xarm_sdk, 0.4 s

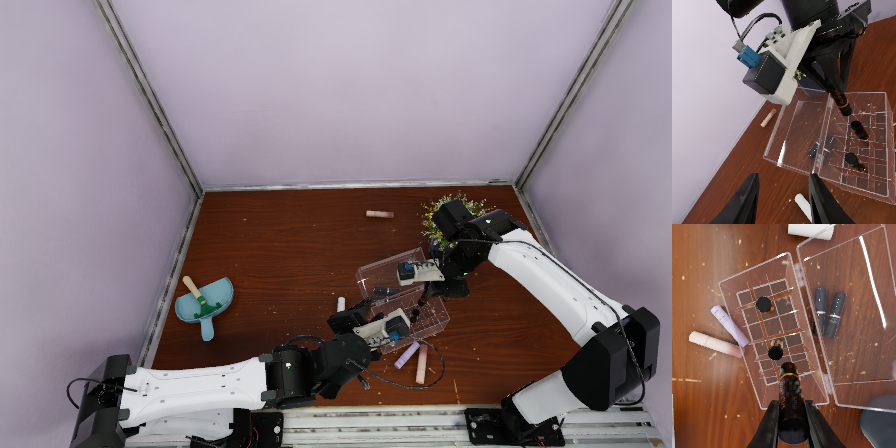R 250 -134 163, -1 32 -95, 100 8 2, 18. L 176 4 233, 81 -51 -29, -56 -53 -63, 37. Camera -115 67 868, 63 1 -78, -1 -100 -2
right.set_servo_cartesian([249.5, -133.9, 162.9, 178.8, -18.7, 95.1])
right.set_gripper_position(168)
left.set_servo_cartesian([175.6, 4.3, 233.0, -114.6, -45.7, -104.4])
left.set_gripper_position(346)

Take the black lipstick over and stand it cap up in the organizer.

right.set_servo_cartesian([243.6, -142.4, 139.4, 180.6, -14.4, 94.2])
right.set_gripper_position(0)
left.set_servo_cartesian([171.4, 16.8, 220.4, -115.9, -44.0, -102.0])
left.set_gripper_position(354)
